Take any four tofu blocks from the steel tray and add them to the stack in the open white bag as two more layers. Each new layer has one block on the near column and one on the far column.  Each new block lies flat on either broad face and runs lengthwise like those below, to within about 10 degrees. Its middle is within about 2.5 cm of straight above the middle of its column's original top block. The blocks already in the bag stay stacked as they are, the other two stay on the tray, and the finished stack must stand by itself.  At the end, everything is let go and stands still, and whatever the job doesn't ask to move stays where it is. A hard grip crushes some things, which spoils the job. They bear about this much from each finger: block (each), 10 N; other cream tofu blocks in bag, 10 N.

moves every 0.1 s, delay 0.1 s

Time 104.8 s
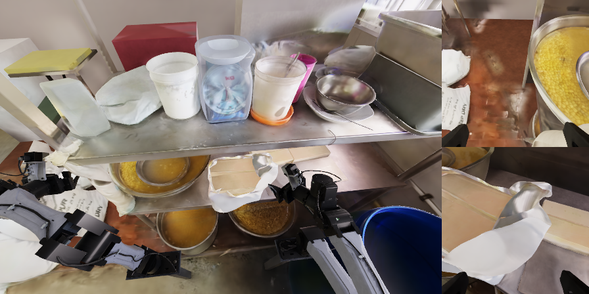C550 R557660343454543577585496553092 L353635338493555583600498510092

R539529520492526501500
R541529524493526500500
R530521520497520500500
R530517522499520500500
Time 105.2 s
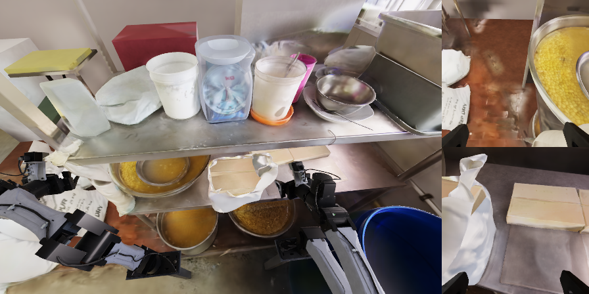C550 R569668349476552582596500528092 L353635338493555583600498510092

R532515524501521500500
R527513521501518500500
R530516522501520500500
R532514524502522499500
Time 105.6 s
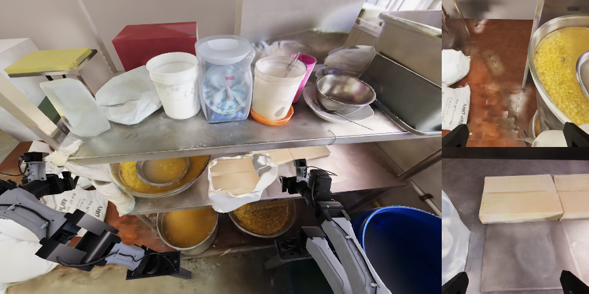C550 R576672354489555583599500513092 L353635338493555583600498510092

R526511520502518499500
R529514521502521500500
R532514522503524500500
R536516525504527500500
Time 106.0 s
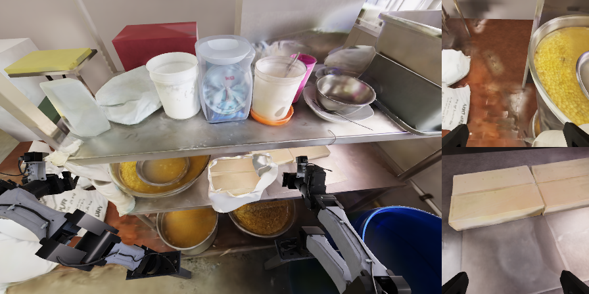C550 R583677360505558581600499495092 L353635338493555583600498510092

R537517525504529499500
R535516524505529499500
R533510522507529499500
R524500518509521499500
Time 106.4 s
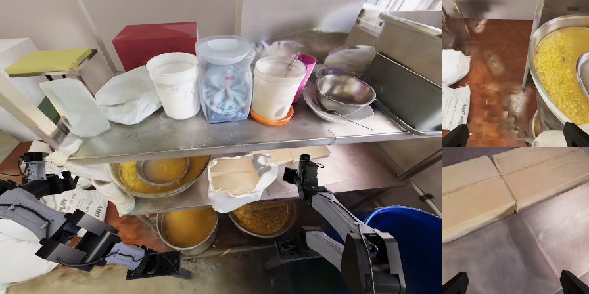C550 R593687367526563574595497469092 L353635338493555583600498510092

R520495518510519498500
R517492518510517498500
R515495518509516498500
R512498514507514498500
